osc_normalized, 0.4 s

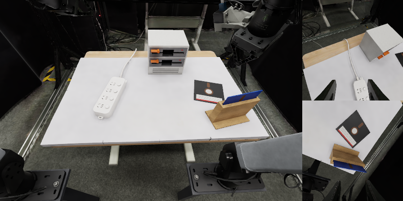R 242 -319 256, 24 -18 -95, 56 -77 29, 41. L 447 139 293, 64 -49 -60, -50 -85 17, 51. Camera -70 -50 465, 63 -5 -78, -5 -100 2

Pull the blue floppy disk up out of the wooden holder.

[-0.038, 0.002, -0.062, -0.118, 0.098, 0.175, 0.14, 0.089, -0.268, -0.007, -0.095, -0.118, -0.151, -0.09]
